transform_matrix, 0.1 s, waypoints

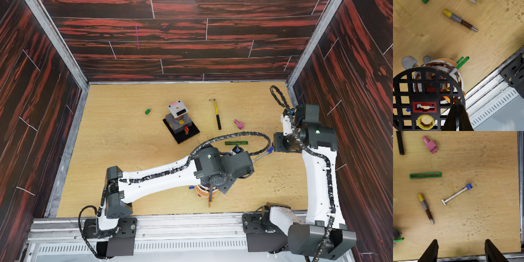R 237 -338 230, 38 -2 -93, -6 -100 0, 51. L 124 -108 210, 22 -20 -95, -67 -74 0, 6. Camera -108 -8 936, 50 -3 -86, -3 -100 1
right matrix: 0.925 -0.061 0.376 0.237 -0.057 -0.998 -0.022 -0.338 0.377 -0.001 -0.926 0.230; gripper: 0.051
left matrix: 0.707 -0.670 0.224 0.124 -0.640 -0.742 -0.200 -0.108 0.301 -0.002 -0.954 0.210; gripper: 0.006

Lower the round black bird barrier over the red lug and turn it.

right matrix: 0.923 -0.066 0.378 0.237 -0.062 -0.998 -0.022 -0.338 0.379 -0.003 -0.926 0.230; gripper: 0.052
left matrix: 0.703 -0.681 0.206 0.123 -0.657 -0.732 -0.179 -0.104 0.272 -0.010 -0.962 0.206; gripper: 0.000
